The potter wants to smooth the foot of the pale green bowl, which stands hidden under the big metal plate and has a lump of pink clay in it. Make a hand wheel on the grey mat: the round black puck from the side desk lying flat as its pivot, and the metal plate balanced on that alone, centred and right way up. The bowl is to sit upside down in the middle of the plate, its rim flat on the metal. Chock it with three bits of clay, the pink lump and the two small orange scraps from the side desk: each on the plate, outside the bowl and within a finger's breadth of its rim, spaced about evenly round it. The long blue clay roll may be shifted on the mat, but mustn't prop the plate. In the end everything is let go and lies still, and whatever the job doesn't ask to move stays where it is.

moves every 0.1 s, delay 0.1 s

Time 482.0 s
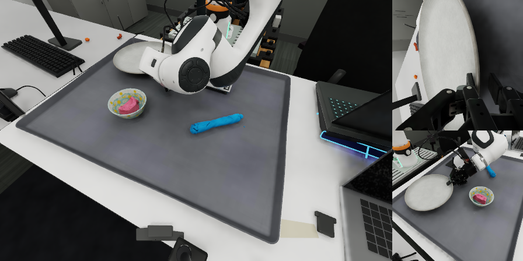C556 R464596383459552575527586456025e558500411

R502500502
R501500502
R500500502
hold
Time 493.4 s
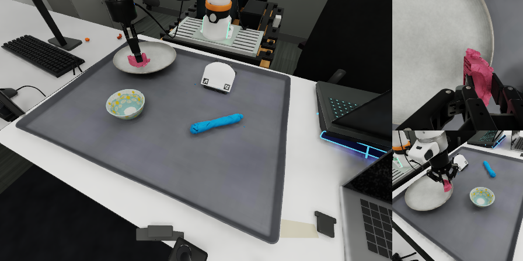C556 R452583382507599491530489405027e519450452

R513515514497506498490
R510517508497504498490
R508513504497503498490
R505513502
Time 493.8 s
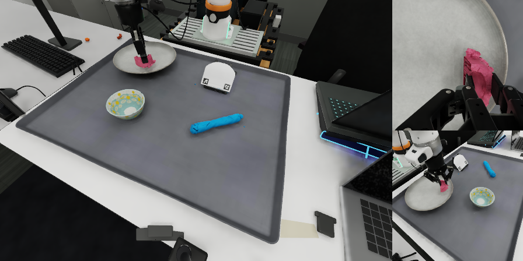C556 R455587385508599490525488404026e519449454

R501513501
R500513501
R498514502
R498514502
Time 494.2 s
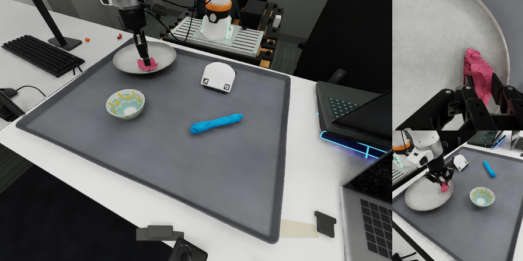C556 R456590385508599489524487404026e520450452

R497513502
R497512502
R497509502
R496505501
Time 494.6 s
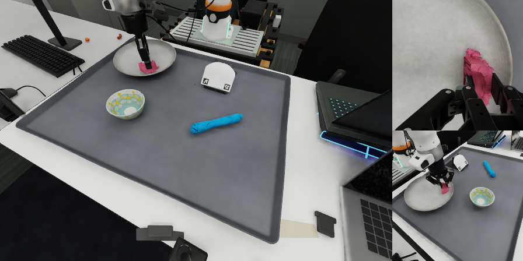C556 R457593385508599489524488404026e520451449

R496503501
R496502501
R496502501
R497502500
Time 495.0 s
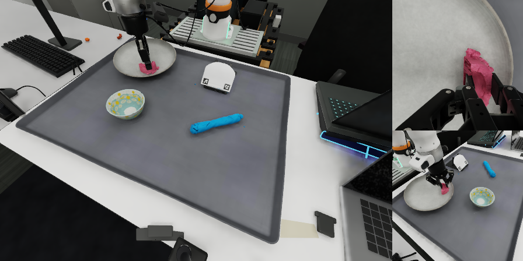C556 R456594385508599489524488404026e520452448

R497502501
R498502501
hold
hold
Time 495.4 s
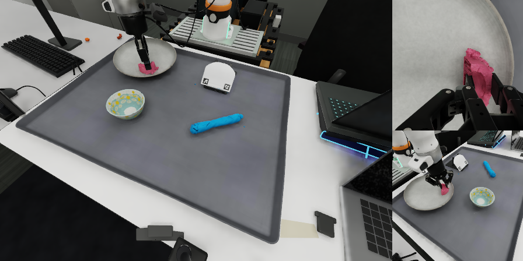C556 R456594385508599488524486404026e520452448

hold
hold
R500500500500500500520
R500500500500500500520
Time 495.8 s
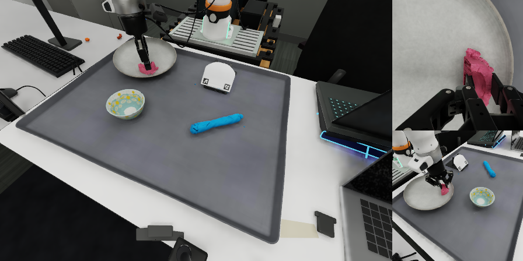C556 R456594386508599488524486404026e520452448

R500500500500500500520
R500500500500500500518
R500499499500500500509
hold
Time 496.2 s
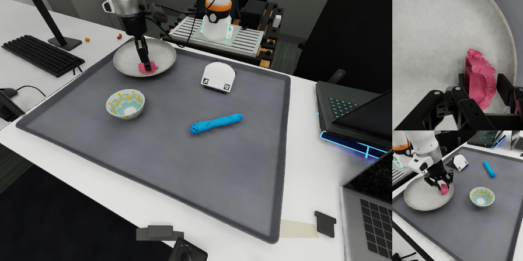C556 R456594386508599488524486404046e520452448

R501498499
R501498499
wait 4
R500484501
R499470503
R499455504500502502500
R503446504500505503500
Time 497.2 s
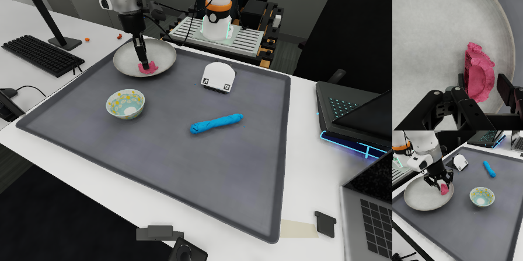C556 R453591385505599489526488404046e519451451

R509446501500510507500
R515451500500514511500
R517461497500516514500
R516467495499518516500
